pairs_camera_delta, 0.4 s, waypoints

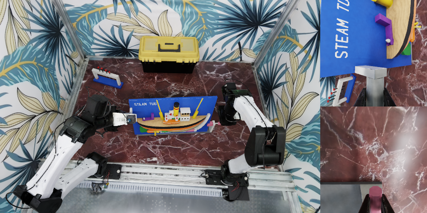R 317 81 977, 3 50 87, 5 87 -50, 14. L -160 39 836, 46 -11 88, 3 99 10, 22. Camera 979, 1 -50 -87

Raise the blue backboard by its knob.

R: position x=-7 y=+1 z=+0 rotation rx=+0.1 ry=-1.4 rz=+0.9 grip=-14 | L: position x=+1 y=+8 z=-1 rotation rx=-1.4 ry=+0.6 rz=+0.2 grip=-22
